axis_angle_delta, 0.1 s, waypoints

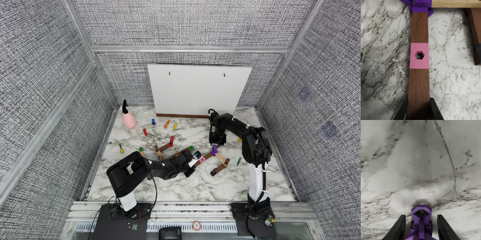R 372 -170 29, -6 1 -100, -20 -98 0, 41. L 235 -20 19, 37 -57 -73, -84 -55 0, 26. Camera -124 59 886, 64 0 -77, 0 -100 0

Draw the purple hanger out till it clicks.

right position: -0.3 0.0 -1.1; rotation: 0.39 0.92 0.06 0.8; gripper: 4.0
left position: 0.4 0.3 -0.5; rotation: 0.61 0.51 0.60 1.3; gripper: 0.0
